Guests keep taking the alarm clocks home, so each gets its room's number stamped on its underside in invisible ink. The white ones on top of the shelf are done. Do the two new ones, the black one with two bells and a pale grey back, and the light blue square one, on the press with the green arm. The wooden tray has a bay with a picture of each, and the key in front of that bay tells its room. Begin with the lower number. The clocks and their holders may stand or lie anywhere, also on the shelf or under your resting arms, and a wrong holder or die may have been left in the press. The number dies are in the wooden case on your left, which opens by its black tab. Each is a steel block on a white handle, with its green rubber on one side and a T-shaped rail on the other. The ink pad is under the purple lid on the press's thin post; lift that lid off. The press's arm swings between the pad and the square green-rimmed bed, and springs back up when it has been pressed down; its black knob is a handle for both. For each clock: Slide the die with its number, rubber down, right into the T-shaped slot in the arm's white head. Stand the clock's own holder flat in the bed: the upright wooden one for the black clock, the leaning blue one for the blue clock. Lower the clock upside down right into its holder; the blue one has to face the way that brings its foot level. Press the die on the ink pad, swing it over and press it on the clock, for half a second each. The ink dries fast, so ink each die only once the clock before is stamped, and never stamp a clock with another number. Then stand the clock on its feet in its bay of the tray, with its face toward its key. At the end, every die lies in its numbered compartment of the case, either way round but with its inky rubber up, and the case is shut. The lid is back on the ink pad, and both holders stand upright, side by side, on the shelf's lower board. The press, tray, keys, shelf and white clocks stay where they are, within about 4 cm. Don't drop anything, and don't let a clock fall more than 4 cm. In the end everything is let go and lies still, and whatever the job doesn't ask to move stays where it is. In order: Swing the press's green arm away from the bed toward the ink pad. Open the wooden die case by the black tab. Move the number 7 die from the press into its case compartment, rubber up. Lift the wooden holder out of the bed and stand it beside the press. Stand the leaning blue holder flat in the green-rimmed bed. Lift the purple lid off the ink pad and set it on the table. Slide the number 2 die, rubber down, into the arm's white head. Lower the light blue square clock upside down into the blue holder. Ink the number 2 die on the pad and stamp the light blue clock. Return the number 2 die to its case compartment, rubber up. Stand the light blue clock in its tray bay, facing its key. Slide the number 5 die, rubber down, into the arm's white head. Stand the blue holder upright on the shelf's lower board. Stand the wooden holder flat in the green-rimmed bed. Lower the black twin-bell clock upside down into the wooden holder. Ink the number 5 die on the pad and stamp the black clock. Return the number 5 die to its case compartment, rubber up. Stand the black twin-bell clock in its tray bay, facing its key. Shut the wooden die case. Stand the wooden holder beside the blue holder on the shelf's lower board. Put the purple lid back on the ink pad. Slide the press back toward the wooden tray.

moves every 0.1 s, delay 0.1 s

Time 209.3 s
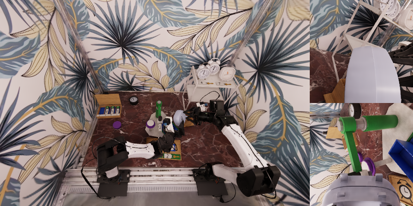C552 R555662350422547541541588478045 L543663337544498590578452460073

L506499501
L505500499
L505500498
L504500498
L504500498501502500485
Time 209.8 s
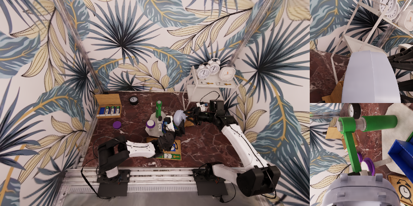C552 R556662350422547541541588478045 L544663338545497589578452460073

L503500498501502500485
L502500498500501500491
L501498499
L500498499
L500498499
